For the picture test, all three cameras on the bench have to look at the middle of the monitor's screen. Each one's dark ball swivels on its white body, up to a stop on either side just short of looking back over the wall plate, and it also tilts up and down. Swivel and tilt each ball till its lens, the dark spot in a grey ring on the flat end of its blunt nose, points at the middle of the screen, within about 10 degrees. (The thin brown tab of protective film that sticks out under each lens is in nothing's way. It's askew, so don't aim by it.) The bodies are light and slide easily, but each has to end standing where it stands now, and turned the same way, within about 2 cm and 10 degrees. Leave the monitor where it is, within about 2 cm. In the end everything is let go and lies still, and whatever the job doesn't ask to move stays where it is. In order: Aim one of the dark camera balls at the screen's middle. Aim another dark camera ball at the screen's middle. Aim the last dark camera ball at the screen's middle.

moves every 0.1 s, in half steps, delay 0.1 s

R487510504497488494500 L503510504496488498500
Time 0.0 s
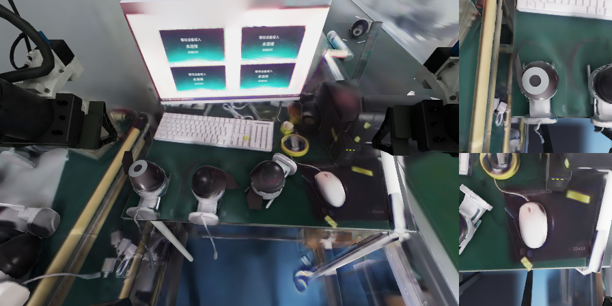C552 R574561301503589545600500493093 L439558306501587549600501496092

R477518509491476489500 L505522509492476497500
R449540520483446476500 L512550520485446494500
R426558529476418465500 L514572530477418493500
R411574533471396458500 L514588536478390495500
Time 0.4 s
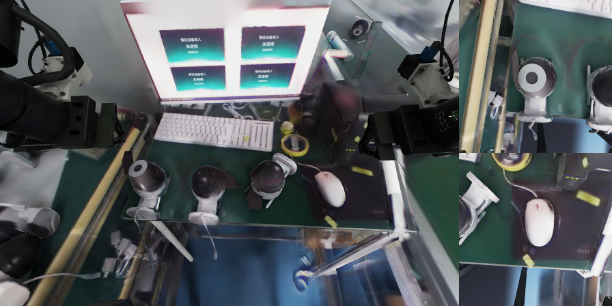C552 R568566303501592540599495509093 L442562307497590544600500507092

R410576539471386456500 L509592539482372502500
R410576541475378460500 L505592539493362509500
R408576543474374464500 L503590539500358516500
R404576542475370473500 L504590533511360526500
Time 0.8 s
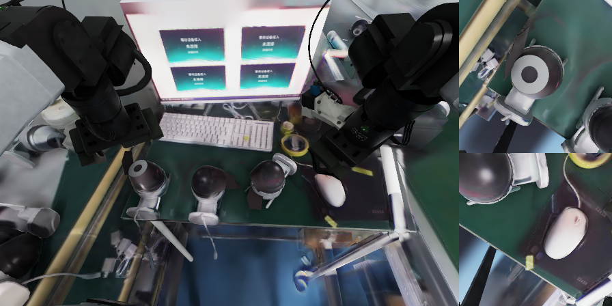C552 R551579308499598521575487565093 L447579314477595523581506558092

R401570546478366479500 L506588535518362533500
R407554547485374488500 L507574537528374536500
R414542545488382496500 L507562541535386539500
R433524538494408501500 L504536535536412533500
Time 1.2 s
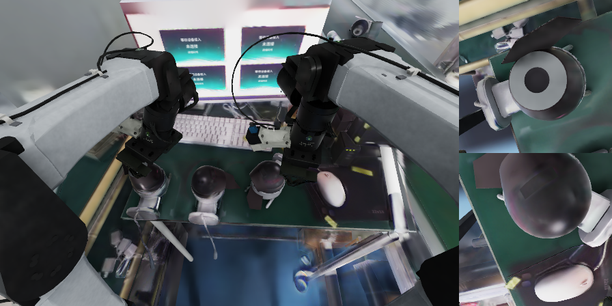C552 R536595314501600502520497598093 L450596318454589499530517594092

R448512530497430506500 L502520529533436526500
R465496520501456506500 L499502520526460517500
R476486515503474506500 L500494516517478512500
R482484512503484506500 L500492512511490507500
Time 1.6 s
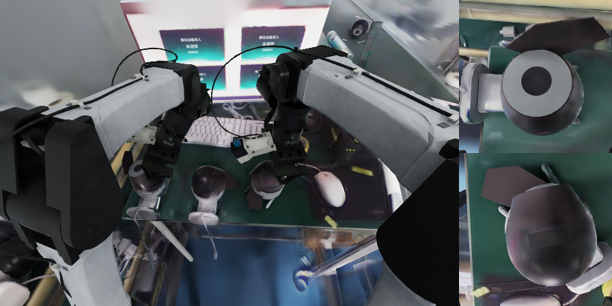C552 R530599317501600498489502599093 L451601321445583493498508600092

R485486510505490505500 L500494512507496507500
R485488510505492505500 L501496510505498505500
R485488510503494504500 L501496510
R487490508503494504500 L501498508
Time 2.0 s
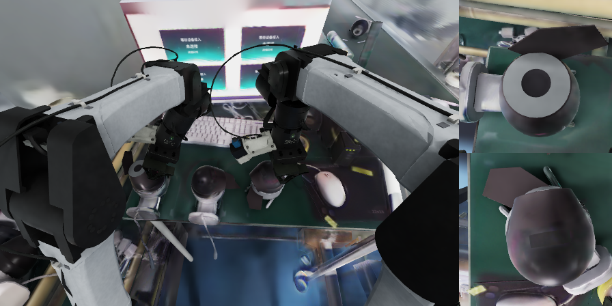C552 R529598318501600499485501599093 L451600321444583493494504600092

R491494505 L501498504
R496500501
hold
hold
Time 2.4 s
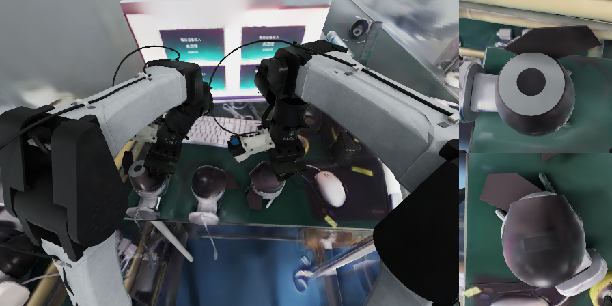C552 R528597318499600500483500599093 L451600322443582494494503600092

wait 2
R499510506500490500500 L492514497502500502500
R496520512500478500500 L484526496503500504500
R496540512500476500500 L473544490507500509500
R498558512500478500500 L466548486509500511500
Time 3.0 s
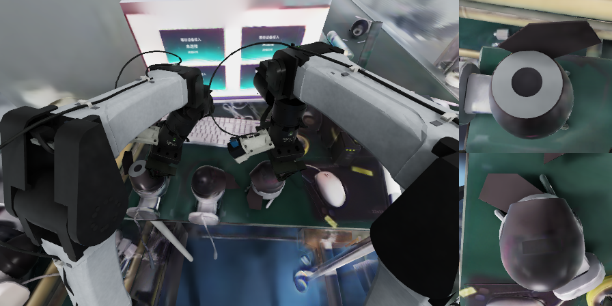C552 R527599320499600500478499597093 L450603323442581496495502600092

R502568496496484498500 L460538483507500509500
R508576485490490497500 L457524486505500507500
R508562483490496497500 L461510491506498503500
R508548483492498497500 L467504492
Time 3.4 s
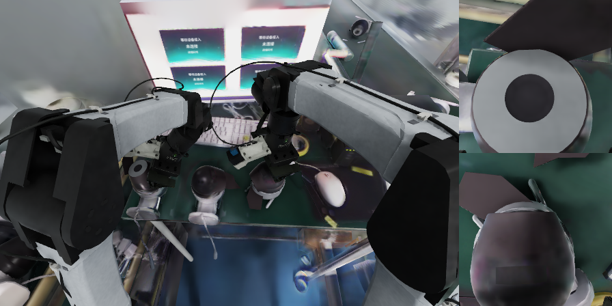C552 R526607322498600502470497595093 L446613322438579497495499600092

R508532485494500497500 L479496493
R508524485494500497500 L485492492
R508518485494500497500 L489490495
R508518485494500497500 L489490495
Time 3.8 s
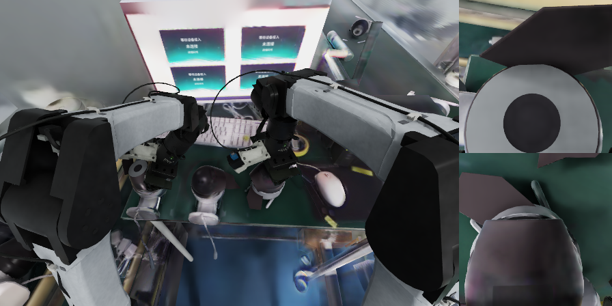C552 R526609322498600502469498595093 L444614321438578497494499600092

R508518485494500497500 L489488495
R508518485494500497500 L489490495
R505512489 L491490495
R505506495 L494496497
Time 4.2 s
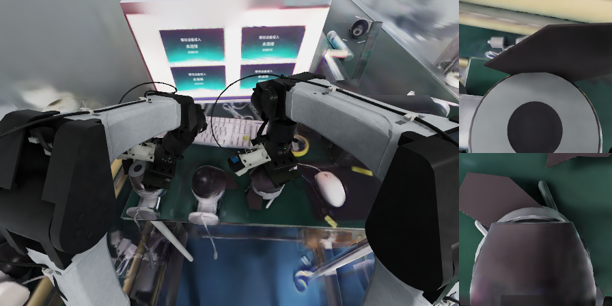C552 R527611321499600500469500595093 L443613321438579498494498600092

hold
hold
hold
hold
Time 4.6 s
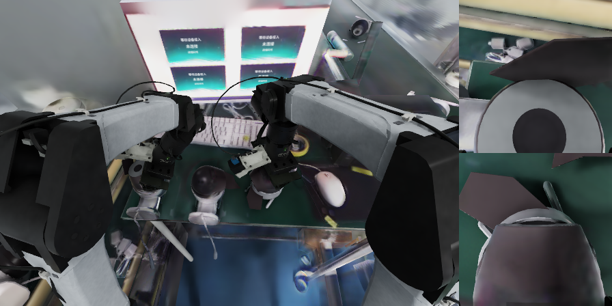C552 R527612320499600499469501595093 L443613321438579498495498600092

hold
R499496504 L498500500
R499494506 L496500499
R499496506
R499494508
R499494508502502500476 L500498502500502500475
R499494508502502500476 L502498502500502500475
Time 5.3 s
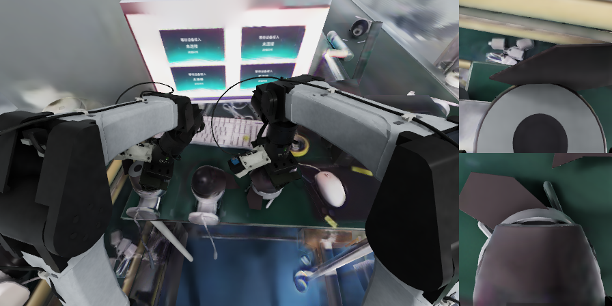C552 R527612320499600499469500595086 L442613320438579498495498600086

R499494506500502500489 L500498502500500500488
R499494504500502500489 L500498502500500500489
R499494506500502500489 L502498502500500500489
R502512498494500497490 L508512497497500496490
R503530492490500497490 L515526492493498489490
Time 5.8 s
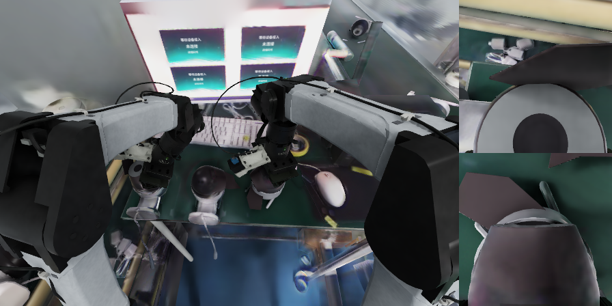C552 R527612321499600499469500595080 L442613320438579498495498600080

R503528492490500497490 L515526490493498489490
R503528492490500497490 L513524490491498491490
R503528492490512497490 L513524490491498489490
R503528492491524495490 L513524490491498489490
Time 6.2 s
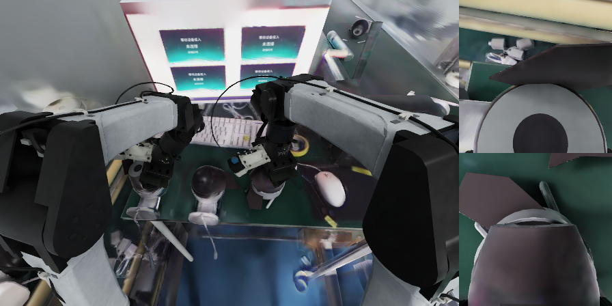C552 R527612321499600499469501595080 L442613320438579498495498600080

R503528492491560495490 L513524490492498485490
R505528493491594495490 L513524490493498479490
R505528491491620495490 L511522489493500473490
R503528490491634495490 L511522489492500467490
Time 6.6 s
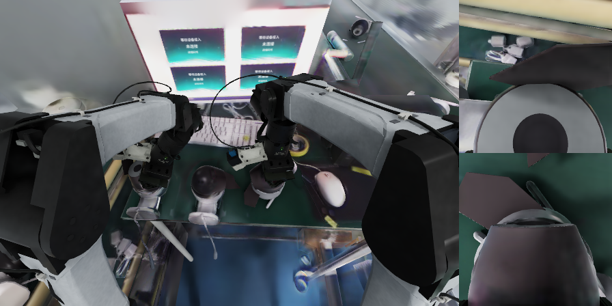C552 R527612321499600499496501600080 L442613320441581498495498600080

R503528490491642493490 L509522489491500461490
R504528488491646493490 L509522489491500459490
R505528491491646495490 L509522489491502457490
R505528489491644495490 L510524487489504456490
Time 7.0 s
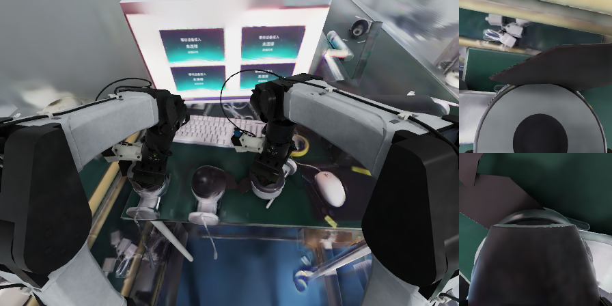C552 R527612320499600499558501582080 L442612320455589499493498600080

R504528486491616495490 L510524487489506456490
R504528486490590497490 L508524487489506458490
R506528487490558497490 L506526487487506458490
R506528487492534497490 L506526487487506460490
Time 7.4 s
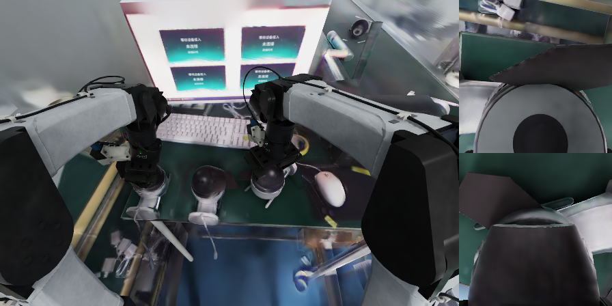C552 R527612320499600499591501541080 L441612321474597500493499600080

R504526486496518499490 L504528484489506462490
R504526484500512500490 L504528486488506464490
R506526483510508503490 L504528484487506472490
R507524481515506506490 L502528484487504478490
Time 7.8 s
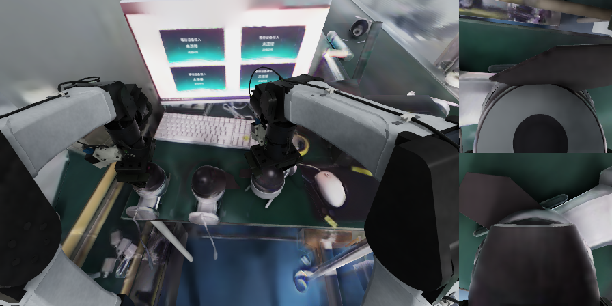C552 R527612320498600501594501533080 L441612321492600501495499600080

R507524481521506507490 L504528486486504484490
R507524481523506509490 L504528488487502488490
R508522481525506509490 L504528488487514492490
R509522479525506509490 L504528488486524496490
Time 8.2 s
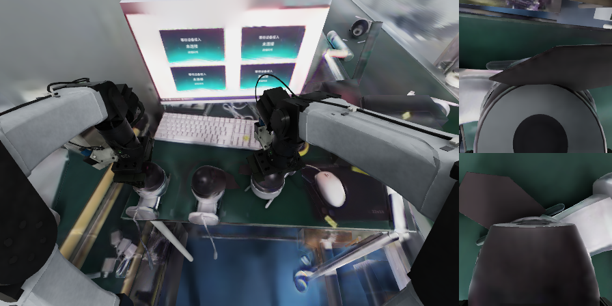C552 R527612320493598518594501533080 L441612321499600501497499600080

R507522481525506509490 L504528488486558496490
R508522481525506509490 L504528488486586498490
R509522479525506509490 L504528488486612498490
R509520479525506509490 L506528487488624500490
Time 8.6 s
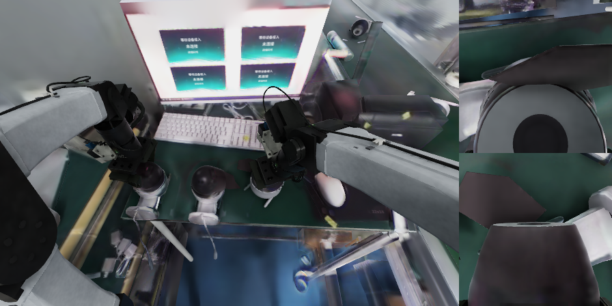C552 R527612320486592538594501533080 L441612321499600501524499597080

R511520477525506509490 L506528487488632500490
R511520479525506509490 L502528484486636502490
R509522477523506509490 L502530482488638502490
R509522477521506509490 L502530482487638504490
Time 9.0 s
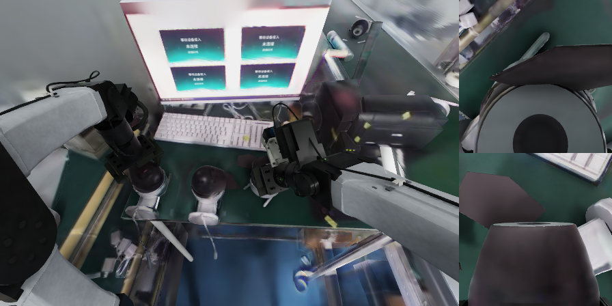C552 R527613319480582554594501533080 L440612321499600502576499565080

R511522479515506506490 L502530482487640504490
R511522479509506505490 L502528482487640504490
R511520479504506502490 L503528480489638505490
R509520479500506502490 L503528480489636505490
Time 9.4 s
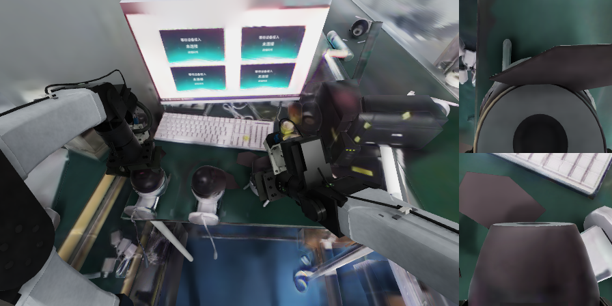C552 R527613319477573564594501533080 L440612321499600504600501504080

R509520479498506502490 L503528480487610504490
R508520481496506501490 L502530482487584504490
R508520481496506499490 L502530482485552504490
R508520481496506499490 L502530482485530504490
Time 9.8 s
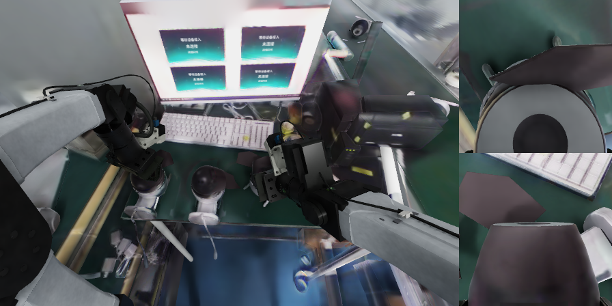C552 R527613319477572565595501533080 L440612321500600505589503455080

R508520481494504499490 L502530484481516506490
R506520483494502497490 L502530484477508509490
R504520484494500497490 L503530490470506514490
R504518488494498497490 L505530493465504518490
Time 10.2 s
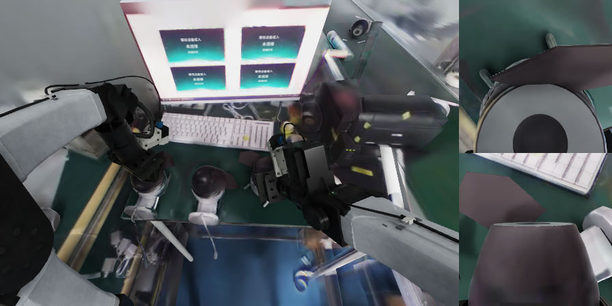C552 R528613319478571567596502529080 L440612321498600502585503447080

R501516490494496497490 L507530495461502521490
R501516490494496497490 L508530497459498521490
R501516490494496497490 L508528497461496521490
R501514492495496495490 L508528499465494522490
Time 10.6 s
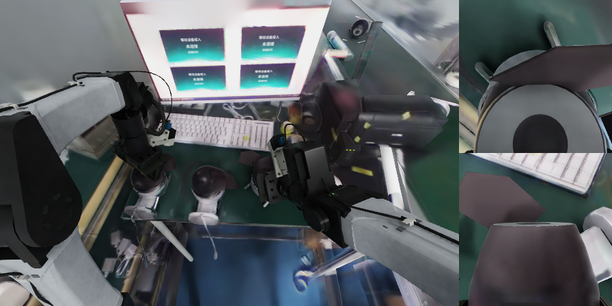C552 R528613319478571567596502529080 L441612321488598486583502444080

R501516492495498495490 L508528499471494519490
R503514492495498495490 L508526499476496515490
R501514492494496497490 L506526499483496510490
R501514492494496497490 L508526499487496506490
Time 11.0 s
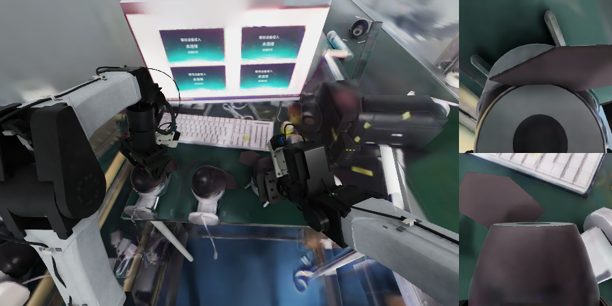C552 R528613319479571567596502529080 L441612322480595475583502444080

R501514492494496497490 L508526497489494505490
R501514492496498498490 L508526497489496505490
R501514492496498498490 L508526497491496505490
R501514492495498495490 L508526497492496503490
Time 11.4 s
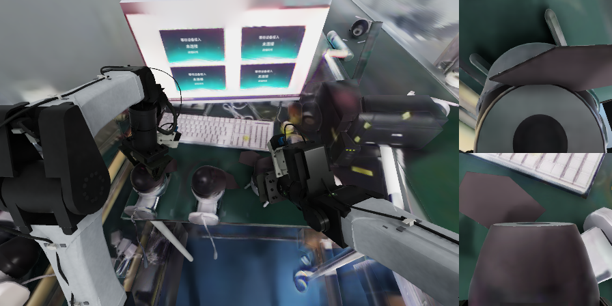C552 R528613319479571567596502529080 L441612322479594473583503444080

R501514492494498497490 L506526497492496501490
R501514492494496497490 L506526497492496501490
R501514492494496497490 L506526497492496501490
R501514492496496498490 L507526495492496501490
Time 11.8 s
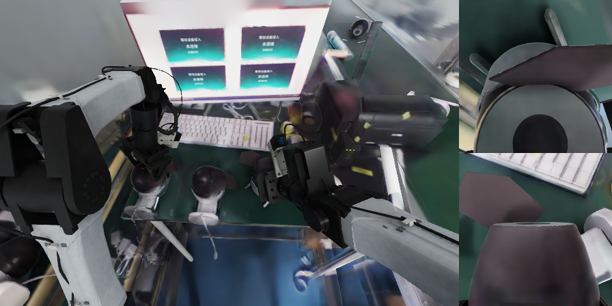C552 R528613319479571567596502528080 L441612322478594473583503444080

R501514492496496498490 L506526497492496501490
R501514492494496497490 L507526495492496501490
R501514492494496497490 L507526495492496501490
R501514492496496498490 L507526495492496501490
R501514492496496498490 L507526495492496501490
R501508496498498498490 L504514497496498499490
R500500500500500500490 L500502500500500500490
R500500500500500500514 L500502500500500500514
R500502500500500500513 L502502500500500500513
R499496504502500500509 L502502498500500500509
R490456533515500506500
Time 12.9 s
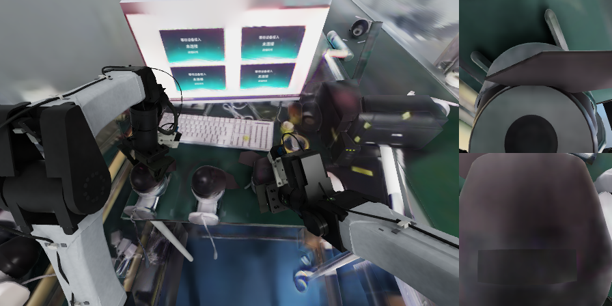C552 R530620313481578560596501529092 L441612322478594473583503444091

R487446539519500507500
R487446541519500507500
R490434529519500507500 L504488502504500501500
R496428512517500506500 L507476505510502499500
